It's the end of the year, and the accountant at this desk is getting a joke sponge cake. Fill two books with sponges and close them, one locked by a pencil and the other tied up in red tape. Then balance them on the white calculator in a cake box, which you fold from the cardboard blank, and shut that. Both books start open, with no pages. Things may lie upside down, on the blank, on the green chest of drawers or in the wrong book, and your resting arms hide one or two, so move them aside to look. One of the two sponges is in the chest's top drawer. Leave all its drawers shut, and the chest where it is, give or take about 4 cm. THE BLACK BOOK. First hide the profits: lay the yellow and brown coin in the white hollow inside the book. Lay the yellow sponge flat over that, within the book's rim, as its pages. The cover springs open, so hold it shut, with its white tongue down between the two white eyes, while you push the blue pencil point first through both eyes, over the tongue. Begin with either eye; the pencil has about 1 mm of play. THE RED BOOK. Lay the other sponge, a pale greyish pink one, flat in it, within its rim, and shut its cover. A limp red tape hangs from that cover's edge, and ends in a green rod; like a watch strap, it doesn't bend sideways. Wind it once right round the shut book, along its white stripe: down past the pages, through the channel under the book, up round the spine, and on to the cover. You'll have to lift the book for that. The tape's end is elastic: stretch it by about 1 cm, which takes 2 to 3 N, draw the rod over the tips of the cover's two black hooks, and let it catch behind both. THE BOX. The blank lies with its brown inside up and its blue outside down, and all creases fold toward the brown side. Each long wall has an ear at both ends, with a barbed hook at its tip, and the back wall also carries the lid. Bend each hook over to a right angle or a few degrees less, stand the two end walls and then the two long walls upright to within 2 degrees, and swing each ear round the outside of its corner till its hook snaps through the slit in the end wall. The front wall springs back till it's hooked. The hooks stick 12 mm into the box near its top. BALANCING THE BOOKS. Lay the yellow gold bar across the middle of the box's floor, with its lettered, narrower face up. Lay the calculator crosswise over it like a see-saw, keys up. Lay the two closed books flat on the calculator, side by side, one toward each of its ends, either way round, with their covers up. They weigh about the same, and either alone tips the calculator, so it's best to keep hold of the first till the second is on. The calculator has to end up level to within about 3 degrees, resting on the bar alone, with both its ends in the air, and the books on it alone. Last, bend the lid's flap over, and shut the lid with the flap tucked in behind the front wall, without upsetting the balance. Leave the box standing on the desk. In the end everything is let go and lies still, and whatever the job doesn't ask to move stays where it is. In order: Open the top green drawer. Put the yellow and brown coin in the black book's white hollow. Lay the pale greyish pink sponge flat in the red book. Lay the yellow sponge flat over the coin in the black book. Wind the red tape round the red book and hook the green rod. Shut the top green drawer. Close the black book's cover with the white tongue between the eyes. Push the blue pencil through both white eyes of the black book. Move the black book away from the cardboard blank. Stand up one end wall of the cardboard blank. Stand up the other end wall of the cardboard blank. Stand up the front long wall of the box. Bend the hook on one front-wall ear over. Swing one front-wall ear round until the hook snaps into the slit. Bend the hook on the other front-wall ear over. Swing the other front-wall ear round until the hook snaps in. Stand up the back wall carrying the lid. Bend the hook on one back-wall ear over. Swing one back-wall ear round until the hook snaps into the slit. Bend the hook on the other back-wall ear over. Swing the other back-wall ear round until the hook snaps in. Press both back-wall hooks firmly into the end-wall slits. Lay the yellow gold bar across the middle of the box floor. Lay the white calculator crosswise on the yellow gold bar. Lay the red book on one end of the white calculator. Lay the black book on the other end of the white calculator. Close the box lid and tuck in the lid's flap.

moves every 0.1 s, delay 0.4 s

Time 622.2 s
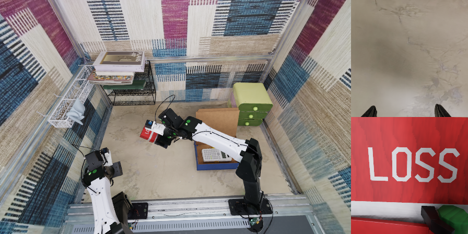C551 R473666353440575528529488595079 L414702319488590542594498533061

R575491467486522499490 L496497500
R577495468486522498490 L496497500
R573494471486523496490 L496497499
R573496472486524493490 L495497499
